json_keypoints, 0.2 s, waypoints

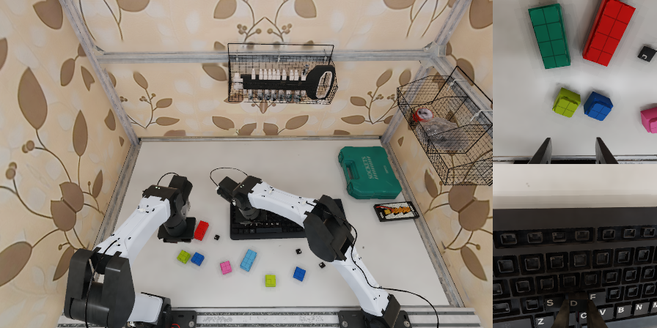R 329 35 33, 21 -14 -97, 0 -99 14, 14. L 218 262 103, -2 0 -100, 0 -100 0, 36. Camera -123 52 905, 63 1 -78, 0 -100 -1
{"right": {"points": [303.2, 51.8, 149.4, 328.7, 51.8, 30.9, 328.8, 17.9, 35.9]}, "left": {"points": [220.3, 261.7, 223.2, 218.1, 233.6, 103.2, 218.2, 289.7, 103.2]}}

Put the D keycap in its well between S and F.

{"right": {"points": [302.5, 51.9, 148.1, 327.8, 48.6, 30.0, 327.7, 20.7, 34.1]}, "left": {"points": [220.3, 261.3, 223.3, 218.2, 233.6, 103.3, 218.2, 289.3, 103.4]}}
